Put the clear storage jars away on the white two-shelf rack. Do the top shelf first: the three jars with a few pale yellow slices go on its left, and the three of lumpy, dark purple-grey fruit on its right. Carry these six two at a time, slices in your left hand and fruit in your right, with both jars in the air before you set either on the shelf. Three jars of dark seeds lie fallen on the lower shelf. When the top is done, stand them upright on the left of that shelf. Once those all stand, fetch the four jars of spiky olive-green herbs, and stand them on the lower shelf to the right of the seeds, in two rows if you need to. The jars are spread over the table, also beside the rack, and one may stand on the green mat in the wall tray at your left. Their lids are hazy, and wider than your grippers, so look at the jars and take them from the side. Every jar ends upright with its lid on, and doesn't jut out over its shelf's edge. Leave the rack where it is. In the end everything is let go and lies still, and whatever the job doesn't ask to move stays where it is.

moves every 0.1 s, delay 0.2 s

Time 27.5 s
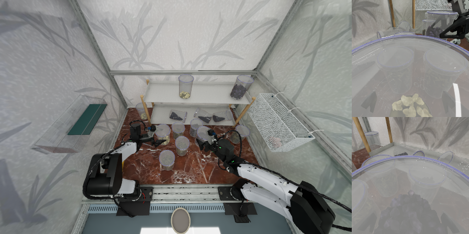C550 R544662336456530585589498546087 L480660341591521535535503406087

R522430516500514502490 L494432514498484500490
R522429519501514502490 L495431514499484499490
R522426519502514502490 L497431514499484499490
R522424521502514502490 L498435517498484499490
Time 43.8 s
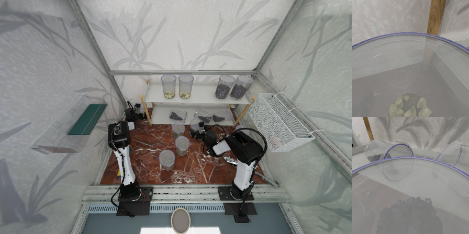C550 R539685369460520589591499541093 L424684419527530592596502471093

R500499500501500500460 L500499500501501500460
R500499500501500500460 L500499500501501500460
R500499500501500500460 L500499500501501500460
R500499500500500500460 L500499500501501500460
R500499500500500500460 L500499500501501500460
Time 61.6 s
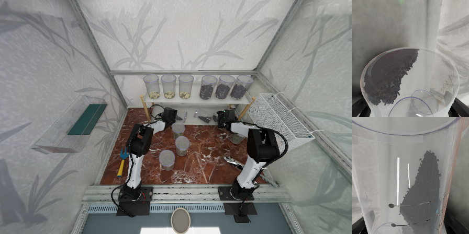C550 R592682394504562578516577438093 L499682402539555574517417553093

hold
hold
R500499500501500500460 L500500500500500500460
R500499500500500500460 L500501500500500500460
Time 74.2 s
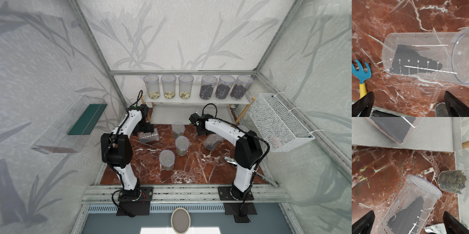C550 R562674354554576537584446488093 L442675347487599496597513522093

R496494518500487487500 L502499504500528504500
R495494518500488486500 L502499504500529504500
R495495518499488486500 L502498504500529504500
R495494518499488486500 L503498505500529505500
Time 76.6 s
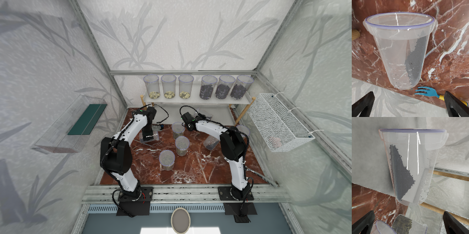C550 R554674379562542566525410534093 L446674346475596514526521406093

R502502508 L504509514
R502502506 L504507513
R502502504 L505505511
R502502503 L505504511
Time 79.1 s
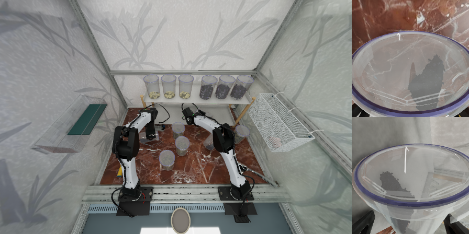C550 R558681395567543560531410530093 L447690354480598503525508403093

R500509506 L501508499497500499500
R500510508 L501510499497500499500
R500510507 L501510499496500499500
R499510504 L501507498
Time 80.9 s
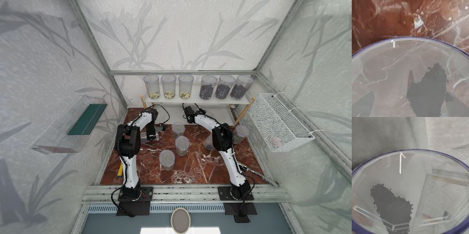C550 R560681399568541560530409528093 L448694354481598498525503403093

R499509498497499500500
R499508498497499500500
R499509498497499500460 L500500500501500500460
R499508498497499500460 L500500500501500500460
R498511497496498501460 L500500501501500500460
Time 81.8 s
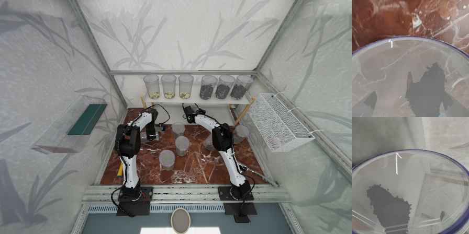C550 R560681399569540561530408527085 L448694354481598498525503403087

R499464488507500496490 L507467496515494493490
R497458489512499496490 L509458500520492489490
R497456489515498495490 L511453509525490486490
R497454491517498495490 L513453515527489485490
R497452492517497497490 L513456519527488484490
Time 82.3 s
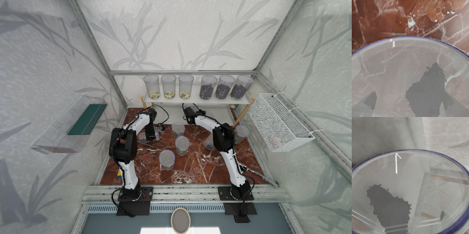C550 R560681397568538562528407525085 L449688351487599507528510405087

R497450494517497499490 L515457522528489484490
R496446494519496501490 L516456526529489483490
R494443494520495503490 L516454529530489483490
R493438493523494508490 L517452533531489482490
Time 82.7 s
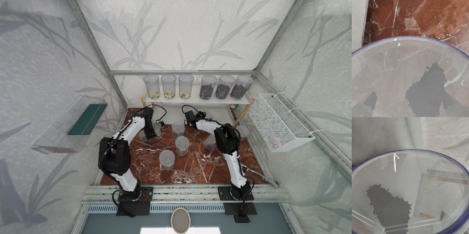C550 R560681393565532569524405522085 L453677354500596529541527413087

R492434493525493513490 L517450534532489481490
R492430492526492518490 L517449535533490481490
R492427493527493522490 L517446535534490481490
R492426495526494525490 L516444536535490481490
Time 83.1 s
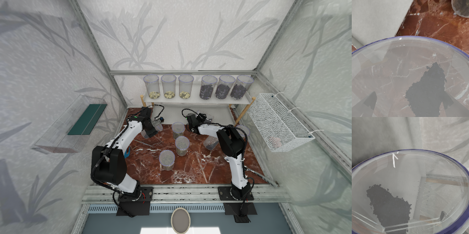C550 R559681389558531576524405522085 L456671358507588546552536423087

R492426496526494527490 L515441537537489481490
R492428497525495528490 L514439537538489480490
R493430497525495529490 L515437537539490480490
R493431498524496530490 L516439537539490479490
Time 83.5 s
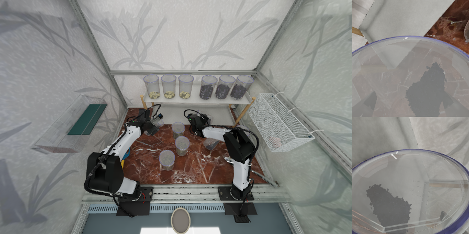C550 R557677386544536583536409520085 L458666364512576564565543437087

R494430498524496531490 L516441537540490478490
R495429500524496531490 L515439536541489477490
R495427500524496531490 L513433534542490477490
R496427502523497531490 L512432534543490477490
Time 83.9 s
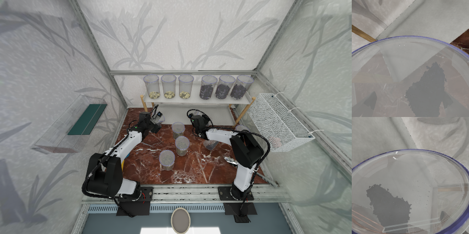C550 R553674382529540587552417521085 L462664370515560579577543453087

R497427502523497532490 L510435533543490477490
R497427503523497532490 L509440530542489476490
R497428503523496532490 L508440528541489476490
R497428505523496532490 L507432528543490475490
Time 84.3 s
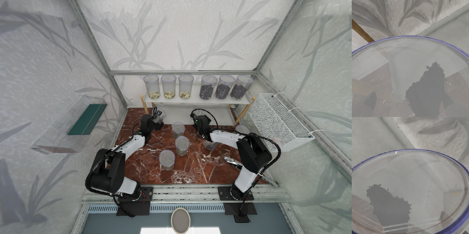C550 R551672380514543589566429524085 L465660377515538591587539470087

R499428507523499526490 L504429520538492480490
R500428509523502521490 L501430511532494485490
R501428510523503516490 L500432504527496488490
R504428510522504514490 L501438502524498491490
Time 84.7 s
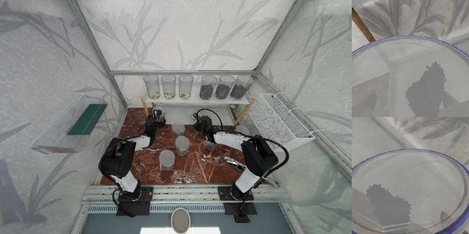C550 R549672378501545590576442528085 L466660384510520598594531484087

R503428508522503518490 L504439508527497487490
R505428508522503518490 L504443507526497488490
R503430507522501522490 L504450512527495485490
R500436506520498524490 L502455515528493483490
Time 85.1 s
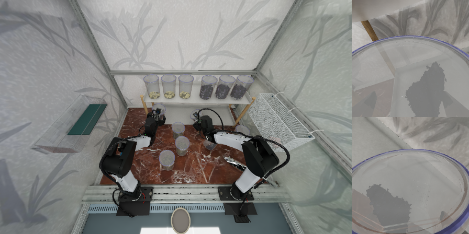C550 R548670378497543590580446528085 L466655386508510599595528490087

R497441504519496526490 L500464522526490481490
R496440503520495527490 L498472525523489479490
R495438502521494527490 L496478524517488480490
R494435501521494527490 L495484523511488480490
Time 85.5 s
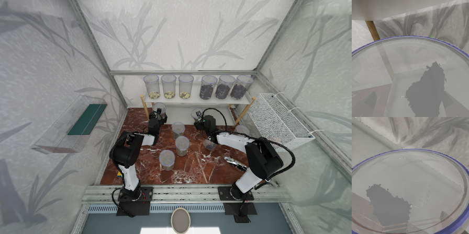C550 R548668378489540591586458529085 L467658392501501600598520498087

R495434503521496524490 L495481518509490483490
R495436502521496524490 L494477517505491484490
R496441501521495524490 L492477516499491484490
R498447499519495525490 L494479518498493486490
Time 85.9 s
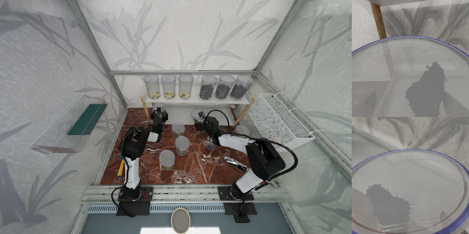C550 R547668376478536590590473533085 L466662399490501600599507510087

R499449499519495525490 L496481519498495488490
R498448499519495525490 L498480517503497491490
R497448499519495525490 L499480516507499493490
R498452503517497519490 L499486511507499496490
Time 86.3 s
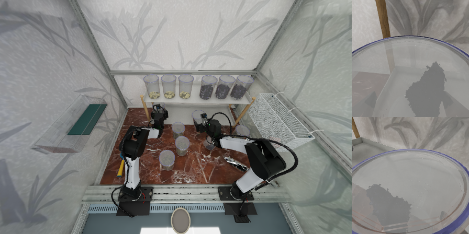C550 R547670374468532589592489537085 L465664404485512598599499515087

R500456506515500512490 L498491508506499497490
R502460508514501508490 L497494505503499498490
R503462508513502506490 L497494504503499499490
R504463509513503505490 L497494504502500499490
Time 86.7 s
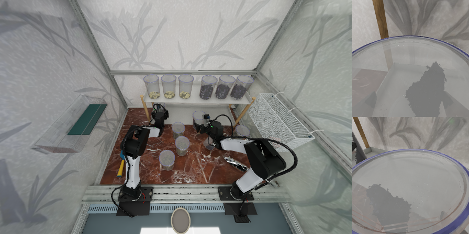C550 R546670372462528588592500540085 L466667405485516597599499516087

R504463509513503504490 L497495504502500499490
R504464509512503504490 L497494504503500499490
R504464509512503504490 L497493504504499499490
R505464509512504503490 L498492504504499499490
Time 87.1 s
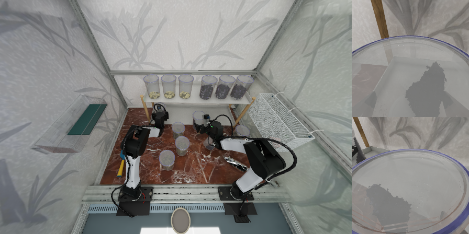C550 R546671372462529588592500540085 L465671405484522596599502516087

R505464510512504503490 L497493504504499499490
R505464510512504503490 L497496504503499499490
R504463510513503503490 L497498503502499499490
R504462510513503504490 L497498503
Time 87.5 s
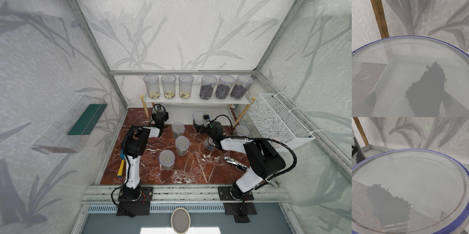C550 R546672372462530587592500540085 L465672405484523596599502516087

R504461511514503504490 L497498503
R504460511514503504490 L497498503
R504460511514504504490 L497498503
R504459511514504504490 L498497503
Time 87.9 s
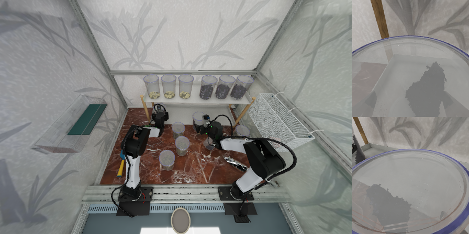C550 R546673372462531587592500540085 L465672405484523596599502516087

R503459510514503504490 L498498503
R502461510513502504490 L498498503
R501463508513502504490 L498497502
R500468506511501503490 L499497502
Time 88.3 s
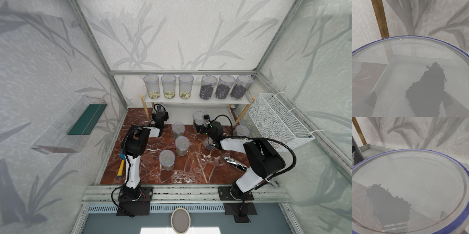C550 R547672373464530588592500538085 L465673405484522596599501516087

R499477503508500502490 L499498501
R499489501504500501490 L499498501
L499498500
R499504499 L499498500
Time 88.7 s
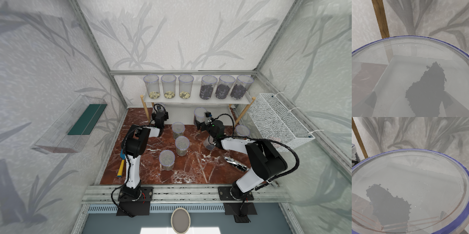C550 R547663375464519591593499537085 L465672405484522596599501516087

R499505499 L500498500
R499505499 L500498500
R499505499 L500498500
R500505499 L500498500
R500505499 L500498500
R500505499 L500498500
R500505499
R500505499 L500498500
R500505499 L500498500
R500505499 L500498500
R500504499 L500498500
R500504499
R500504500
R501503500
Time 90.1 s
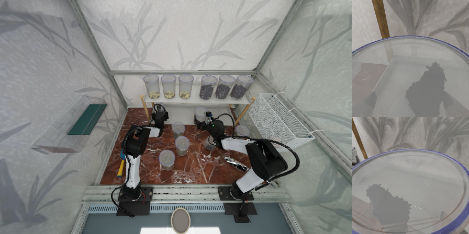C550 R547662375464518592593499536085 L465672405484522596599501516087

R500502500
R500502500
R500502500
hold
L501498500500501500514
L501498500500501500507
L501498500500501500507
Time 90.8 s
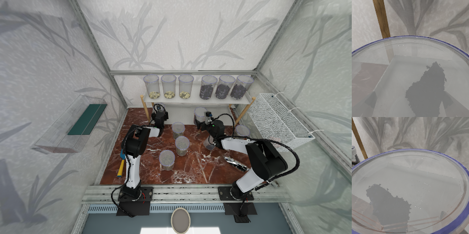C550 R547663375465519592593499536085 L465672405483522596599501517087

hold
L501503499
L501503499
R484498501498496501490 L501501493499500501500
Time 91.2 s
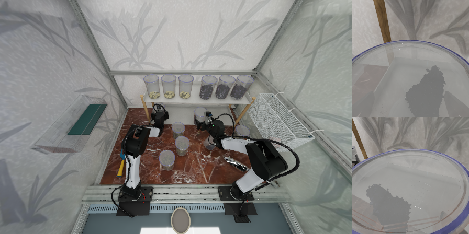C550 R547663375465519592593499536085 L464671406483520597599500517093

R469495502497493503490 L501499488
R459491503497491504490 L501498483500499500500
R455483512504487505490 L502495473
R459478520510485505490 L502490468502498499500
R472481519510488504490 L503490473502498499500
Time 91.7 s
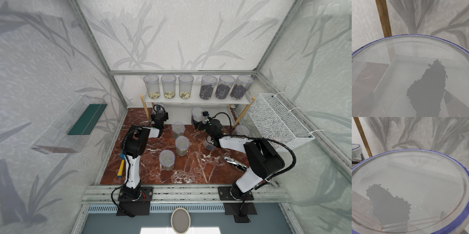C550 R540663376460521589591500541085 L464673403483522596599501517093

R476489520511488504490 L506492472502499499500
R476495523511488504490 L508496470500501499500
R472501529511486504490 L510501463498502500500
R481497522509490503490 L509499473
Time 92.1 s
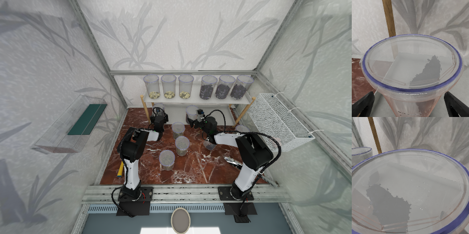C550 R530665383447516584585501553085 L464671394483521596598502517093

R481498518506489503490 L504498477499502499500
R477497517504487502490 L499501478498503500500
R471503522502484502490 L496504473495505501500
R476506517500486501490 L498503478496505500500
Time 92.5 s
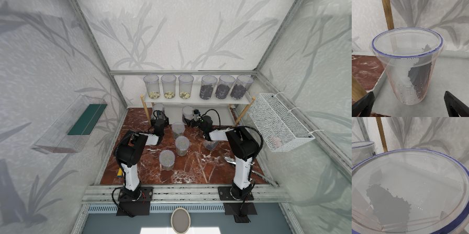C550 R525672389440515579580501560085 L466671388485523596599503515093

R472510511496484499490 L493499478496506500500
R466511509494482498490 L483500476495506500500
R463507509495481498490 L478502474494505501500
R460508504494480496490 L475500473495505501500
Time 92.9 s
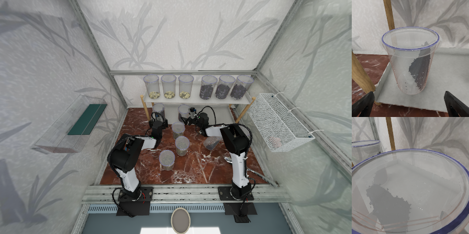C550 R517674395430514570571502570085 L464669382489524596599502511093

R456510497492477494490 L476500472495506501500
R462509493492480495490 L482505476494506501500
R463505490494482495490 L480504475494505501500
R467503490495484496490 L481504475495505501500
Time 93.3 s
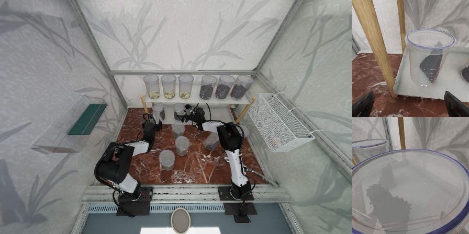C550 R508675401420517558559502581085 L454665375490525596600502510093

R472500493497487497490 L481507475494505501500
R479502495497491498490 L484507478495504501500
R486505495498494499490 L490509481495505501500
R489506497498496499490 L492511482495504501500
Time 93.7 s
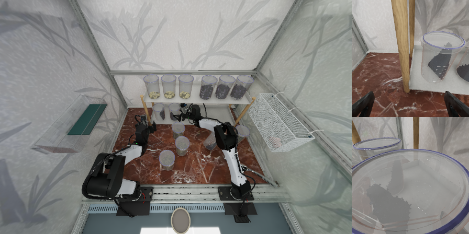C550 R499674401414520547549502587085 L445661369491525596600501509093

R490505498499497500490 L493511484495504501500
R490505498 L495511486496504501500
R490506497 L496511487496503501500
R491506497 L498512488495503501500
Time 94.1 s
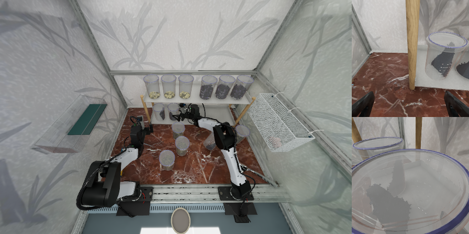C550 R498675401414520546547502588085 L441660366492525597600501508093

R493505496498498500490 L500510492496502500500
R495503496 L501508495497502500500
R497502496 L502508497
R498502495499499501490 L502507498498501500500
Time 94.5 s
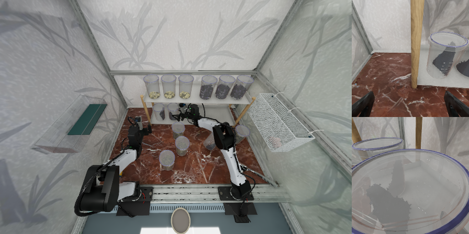C550 R497675402413520546547502588085 L439659364493525597600502507093

R498501495 L502506498
R498502495 L502506498
R498502496 L502506498
R497502496 L502506498
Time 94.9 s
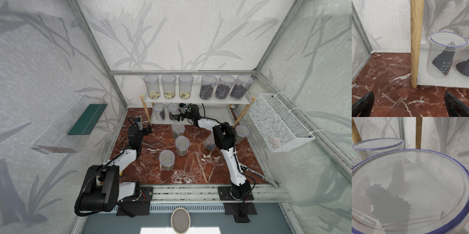C550 R497675402413519546547502588085 L439659364493525597600502507093

R497502496 L502506498
R497502496 L502506498
R498502496 L502506498
R498502496 L501506498
R498502496 L501506498
R498502496 L501506498
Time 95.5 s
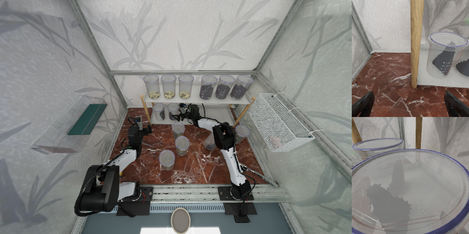C550 R497675402413519546547502588085 L439659364493525597600502507093

R498502496 L501505498
R498502496 L501503499
R498502497
R498502497
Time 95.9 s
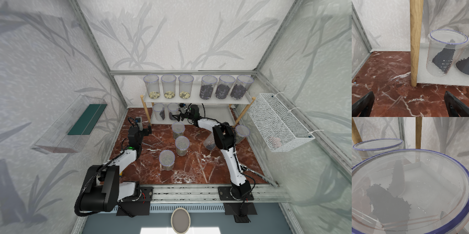C550 R498675402413518546547502588085 L439661363494527596600502506093

R498502497
R499502497
R499502498
R499502498
R499502498
R500501499
R500502499
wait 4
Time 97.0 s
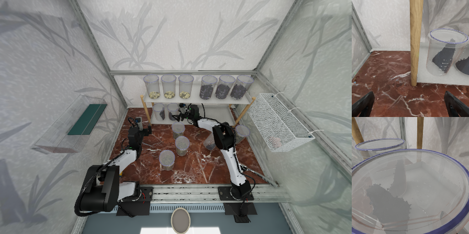C550 R497675401413519545546502589085 L439661363494527596600502506093

hold
hold
R501501500499500499514
R501501500499500499509
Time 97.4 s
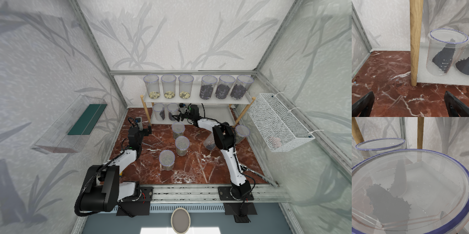C550 R497675401413519545546503589085 L439661363494527596600502506093

R501501500500500499508
R501497503
R502496504
R502496503
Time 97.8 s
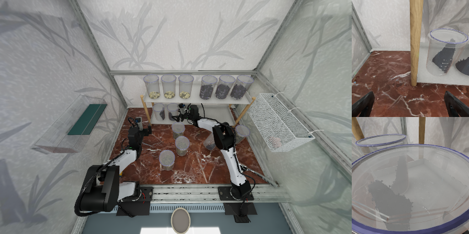C550 R497676400413521544546505589092 L439661363494527596600502506093

R511491498504500501500
R520488492505499502500
R532486486504498502500
R539482484504498503500
R541480487505499503500
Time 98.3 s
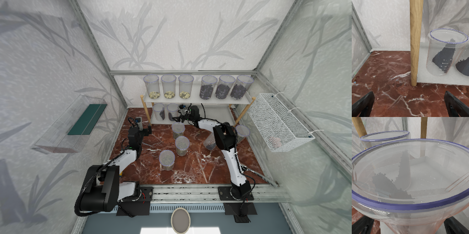C550 R499677397412522543545505589092 L439661363494527596600502506093

R543485492501504503500
R542493494495509502500
R536499496493510501500
R535500493488512501500
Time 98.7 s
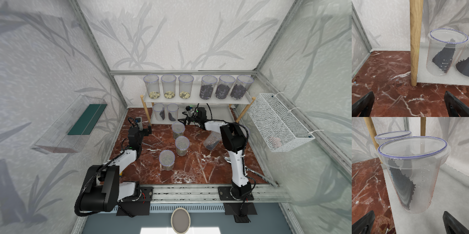C550 R511676390412523542545507589092 L439661363494527596600502506093

R537500489484515500500
R540500483480517500500
R542499482478518500500
R543501481477518500500
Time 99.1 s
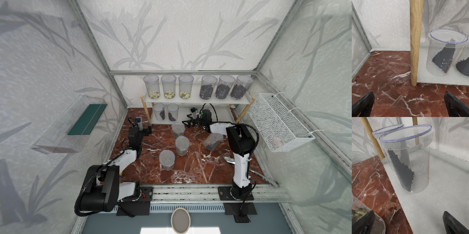C550 R520676384416529547553518583092 L439661363494527596600502506093

R543504480475518499500
R543507478474518498500
R543507476473518498500
R542507474473519498500
